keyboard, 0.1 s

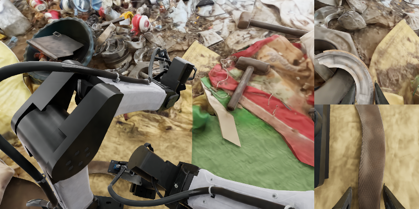R -96 548 55, -62 78 11, 19 1 98, 44. L 26 502 403, 4 60 80, 97 -21 11, 26. Camera 570, -4 87 49, 100 4 0

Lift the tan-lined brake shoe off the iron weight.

R> s1 x44 L> x26
